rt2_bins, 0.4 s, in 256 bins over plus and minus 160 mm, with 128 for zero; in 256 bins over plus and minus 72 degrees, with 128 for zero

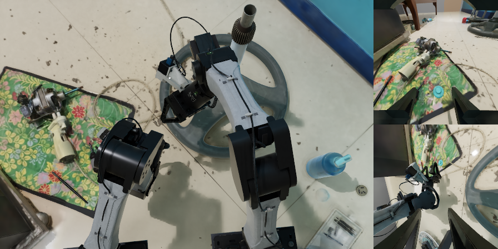R 339 -7 261, -22 62 -76, 45 -62 -64, 51. L 325 190 97, 64 67 -38, 71 -70 -4, 67. Camera 107 -25 1145, 23 -2 -97, -9 -100 0

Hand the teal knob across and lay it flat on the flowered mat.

0 128 128 128 128 128 128 114 128 128 126 128 129 127 65
